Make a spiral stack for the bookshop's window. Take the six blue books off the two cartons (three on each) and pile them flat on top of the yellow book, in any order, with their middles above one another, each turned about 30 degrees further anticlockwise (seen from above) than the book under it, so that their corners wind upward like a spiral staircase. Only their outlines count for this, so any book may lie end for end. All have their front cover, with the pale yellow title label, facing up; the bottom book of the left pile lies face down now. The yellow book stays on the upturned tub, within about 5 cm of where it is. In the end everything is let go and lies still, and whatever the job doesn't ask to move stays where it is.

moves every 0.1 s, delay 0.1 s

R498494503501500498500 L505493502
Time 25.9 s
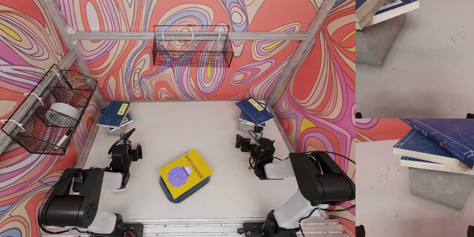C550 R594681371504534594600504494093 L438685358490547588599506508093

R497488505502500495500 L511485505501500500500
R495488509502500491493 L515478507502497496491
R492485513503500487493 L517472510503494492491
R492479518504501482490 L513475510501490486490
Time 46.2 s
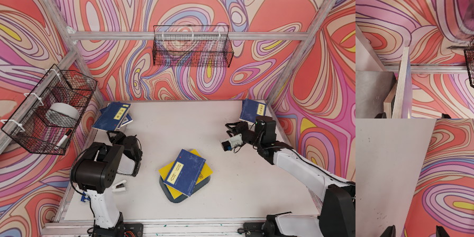C550 R561657368453549573471413539036 L416667363421503561497400501050

R529501538491520499500
R529502538491521500500
R529502538491521500500
R529503537491520500500
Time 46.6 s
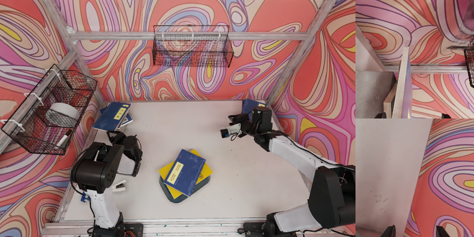C550 R568658381467554577477416549036 L416667363421503561497400501050

R530505538491520500500
R531506537491521500500
R531507537491521501500
R531508537491520501500
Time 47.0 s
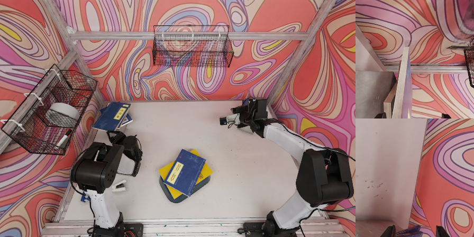C550 R574659394482559579485419557036 L416667363421503561497400501050

R531509536491520501500
R531510536490520501500
R524509521492515502500
R524511520492515502500
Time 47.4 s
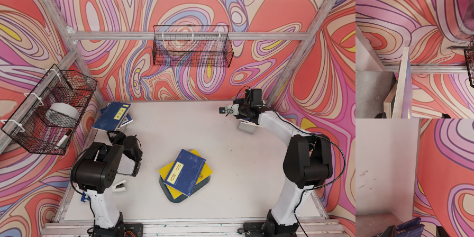C550 R580661406493562578493422562036 L416667363421503561497400501050

R525514522491515502500
R526513531492516502500
R526517528492516502500
R524520518491514502500
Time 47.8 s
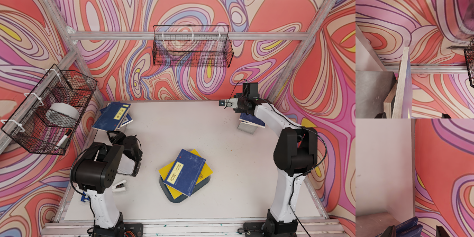C550 R585664418503566575502424565036 L416667363421503561497400501050

R521518512492512502500
R517514507493510502500
R515512504494508502500
R513512503495507502500
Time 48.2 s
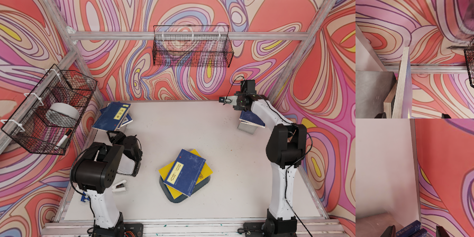C550 R589668423508569572508427568036 L416667363421503561497400501050

R512512502496507502500
R511511501496506501500
R510510498497504502500
R510509497498503502500
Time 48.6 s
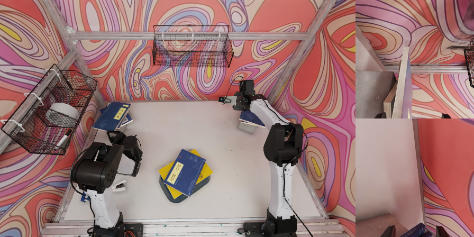C550 R590670423510570571510429569036 L416667363421503561497400501050

R509508496498503502500
R511509496498503502500
R512507496498503501500
R511504497499503501500
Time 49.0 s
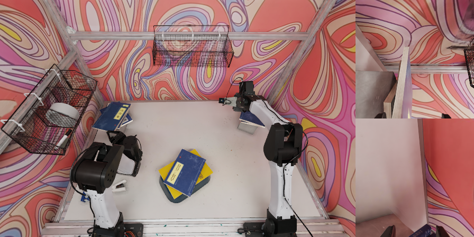C550 R590673423511571570510429570036 L416667363421503561497400501050

R510503497499503501500
R509501498499503501500
R508500498
R508500498
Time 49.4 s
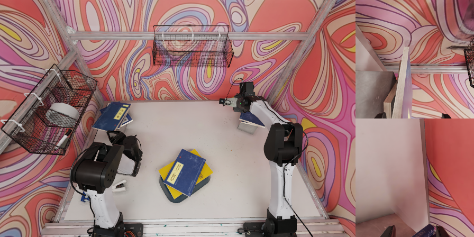C550 R591673423511571570510429570036 L416667363421503561497400501050

R508500498
R507500498
R505500498
R502500498
R499499498
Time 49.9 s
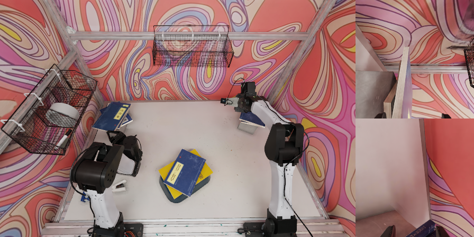C550 R593674423512571569513430570036 L416667363421503561497400501050

R498499499
R499499499
R499499499
R499499499
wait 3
R503498498
R507496497
R508496496
R511497495
R511497495
R510497495
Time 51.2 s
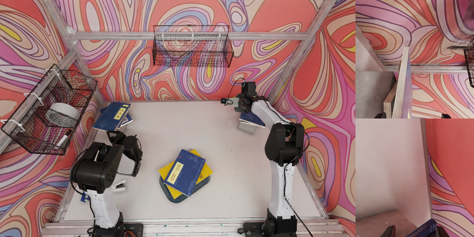C550 R594673422512572569513430570036 L416667363421503562497400501050

R508497496
R506498496
R506498497
R506498497
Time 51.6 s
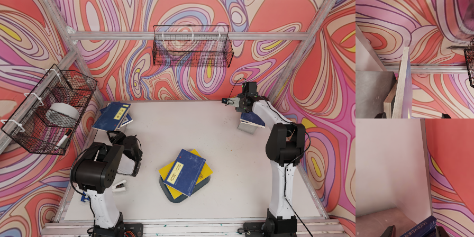C550 R595673422512572569514430570036 L416667363421503562497400501050

R509498496
R512499495
R514499494
R514500495
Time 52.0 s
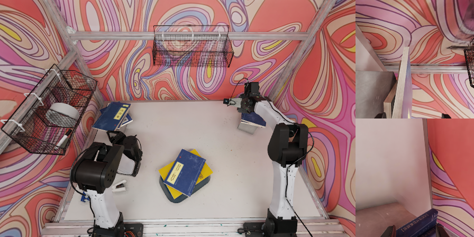C550 R597673420511572569513430571036 L416667363421503562497400501050

R515501495
R518502494
R521502493
R523503493499502498500
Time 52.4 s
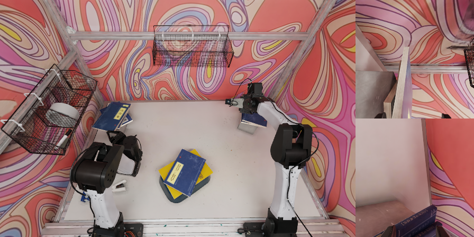C550 R599672419509571570513430570036 L416667363421503562497400501050

R520504494
R515506494
R510506496
R506507497
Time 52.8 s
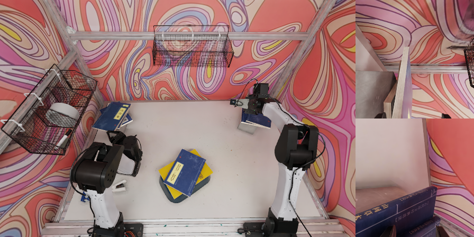C550 R605671417511571570514429569036 L416667363421503562497400501050

R504499499
R503491501500501499500
R503486500
R503481500
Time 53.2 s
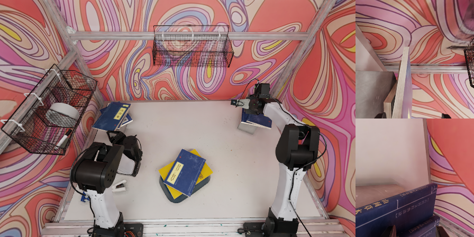C550 R605671416511571569513430570036 L416667363421503562497400501050

R501475500
R499469500
R501472494504499499500
R503477488507498499500
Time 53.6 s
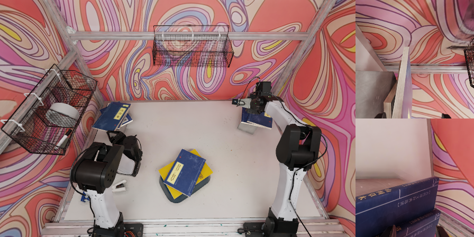C550 R607668415512573567514432572036 L416667363421503562497400501050

R507478478511497498500
R510478475515495498500
R511474477521493497505
R511466481526492497505
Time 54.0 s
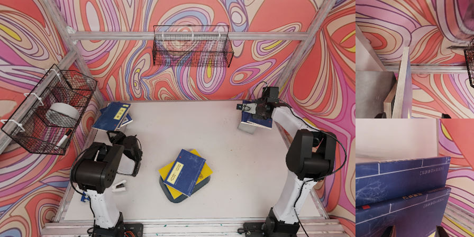C550 R611667401513571569512429570038 L416667363421503562497400501050

R507465490525492497500
R507464492526491497505
R508466489528490497505
R506473488524491497500
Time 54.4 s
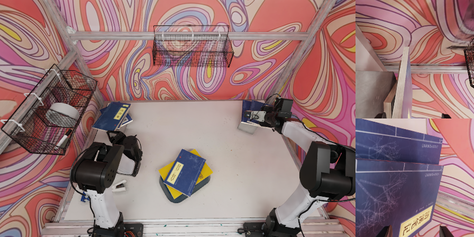C550 R616663391510557581508418557045 L416667363421503562497400501050

R508473485525490497505
R507470485527489496505
R504473487524489497500
R507475485525490496500
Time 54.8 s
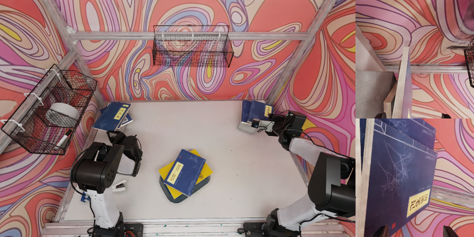C550 R622663381507545589506411544049 L416667363421503562497400501050

R506475484527489496500
R504480483524489496500
R504486486523490497500
R501487493522490496500
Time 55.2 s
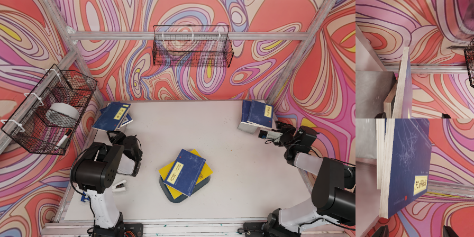C550 R627664373503530595504405530049 L416667363421503562497400501050

R500494494520490497500
R500501495516491498500
R497497499513493499500
R495495502512494498500
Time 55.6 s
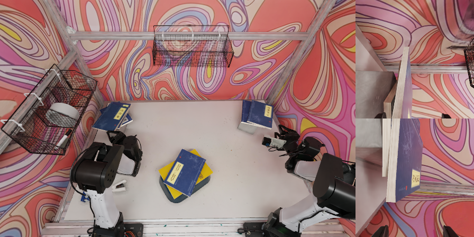C550 R629667369498518598501402518049 L416667363421503562497400501050

R494496505511494499500
R496502504509495500500
R497506503507496501500
R497504502507497500500
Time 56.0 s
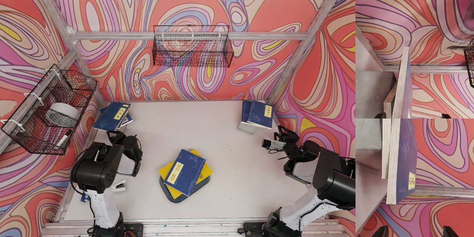C550 R629668370495512599500401512049 L416667363421503562497400501050

R497504503507497500500
R497503503506497501500
R497502503506497501500
R497500504507497500500
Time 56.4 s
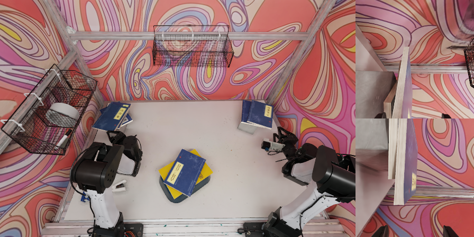C550 R629669370494508599499400508049 L416667363421503562497400501050

R496500503506498500500
R497500503505498500500
R497498503504498501500
R497499503503498501500
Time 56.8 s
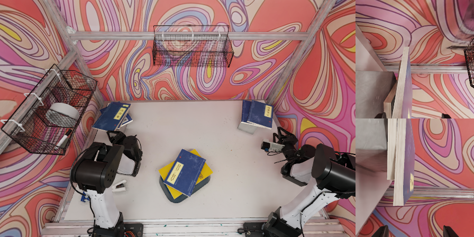C550 R629669370493504600498400504049 L416667363421503562497400501050

R497502503
R497501502
R498499502
R499497502
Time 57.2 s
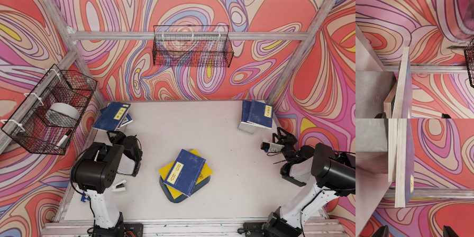C550 R628669370492503600499400503049 L416667363421503562497400501050

R500498502
hold
hold
hold
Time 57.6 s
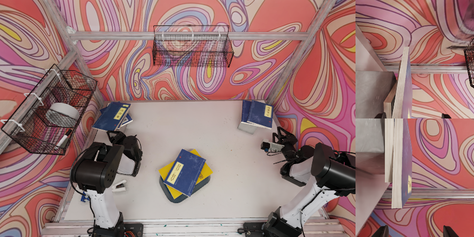C550 R628669370492502600499400502049 L416667363421503562497400501050

hold
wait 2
R498503505
R497504510501499499500
R497507515
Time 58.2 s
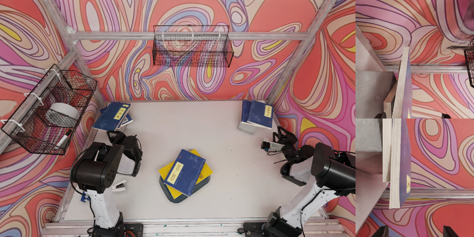C550 R628669372492502600499400502049 L416667363421503562497400501050

R498509517501498500500
R498507519
R498506522
R496504521501499500500
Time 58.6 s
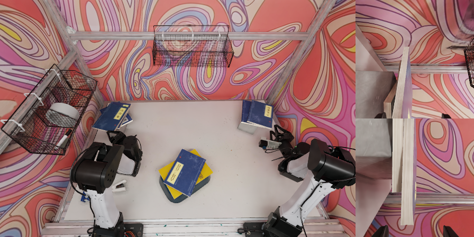C550 R628673378489502599499400502049 L416667363421503562497400501050

R496504519
R499502512
R500503507
R500504504499502501493
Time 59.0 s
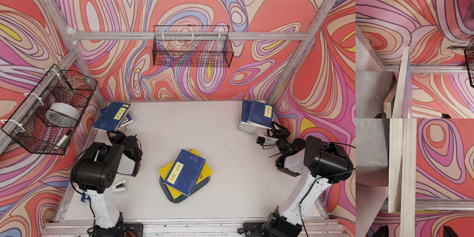C550 R627673382487500599498400500049 L416667363421503562497400501050

R499504503499501501493
R499504503499501501460
R499503502499501501460
R499503502500501501477
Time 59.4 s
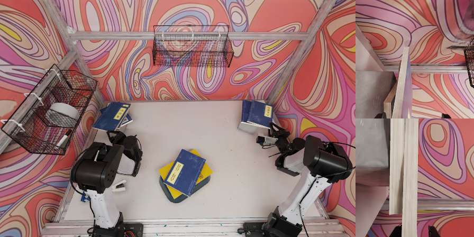C550 R627673383488501599499400500011 L416667363421503562497400501050

R499502501500501501490
R499502501500501501490
R499502501499501500490
R499494500500501500490
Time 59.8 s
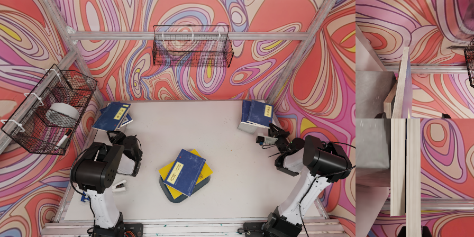C550 R627674383488500599499400500011 L416667363421503562497400501050

R499486499501501499490
R500483497
R500481495500500500490
R499476492499499500490
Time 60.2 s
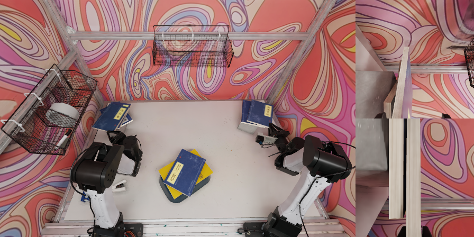C550 R627673384488502599500400502011 L416667363421503562497400501050

R498470488
R491460485501497499490
R484451484502495498490
R473447477503494497490
